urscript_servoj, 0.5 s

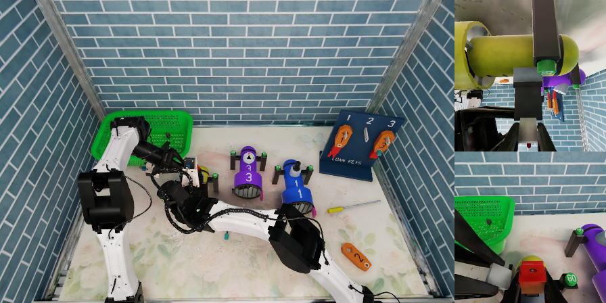R joints 63 136 109 -6 63 29, 394 146 155, 96 -7 -26, -7 -100 2, 23. L joints 3 126 114 -86 52 -78, 405 188 163, -5 -79 -62, 100 -9 3, 18. Camera -106 45 886, 63 0 -78, -1 -100 0
servoj([1.1063, 2.3791, 1.9006, -0.1050, 1.1039, 0.5067]) # right
rq_move(192) # right
servoj([0.0550, 2.1967, 1.9928, -1.5006, 0.9015, -1.3647]) # left
rq_move(207) # left

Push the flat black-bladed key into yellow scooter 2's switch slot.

servoj([1.1065, 2.4061, 1.8670, -0.0886, 1.0864, 0.5228]) # right
rq_move(255) # right
servoj([0.0883, 2.2270, 2.0154, -1.5307, 0.8620, -1.3352]) # left
rq_move(219) # left
